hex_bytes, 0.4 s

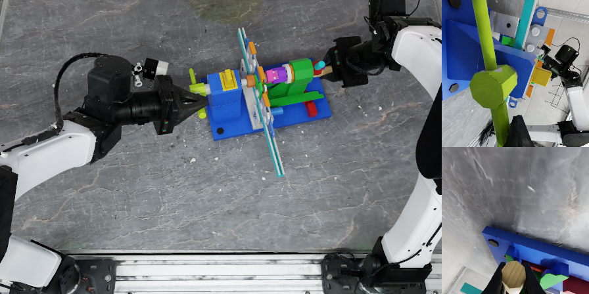R 245 764 441, -42 88 23, 19 33 -92, 20. L -32 678 322, 90 34 27, 25 -91 31, 0. Camera 815, 1 95 32, 100 -1 0

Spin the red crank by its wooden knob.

7F787F7F3800800800D4580781B7FB7F07F3812FFF
